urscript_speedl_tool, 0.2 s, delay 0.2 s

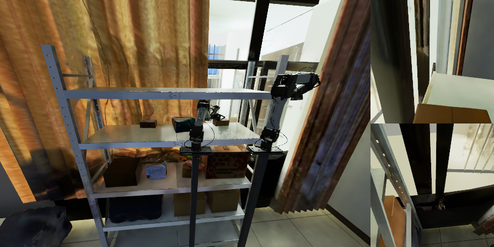R 803 139 1035, -2 56 83, 100 2 2, 92. L 384 362 1299, 95 5 30, 30 -3 -95, 92. Camera 449, 0 33 95, 100 -1 0

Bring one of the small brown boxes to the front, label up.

speedl(in_tool([0.000, 0.000, 0.000, 0.00, 0.00, 0.00]), a=5) # right
rq_move(0) # right
speedl(in_tool([-0.014, 0.014, -0.023, -0.08, -0.03, -0.01]), a=5) # left
rq_move(0) # left
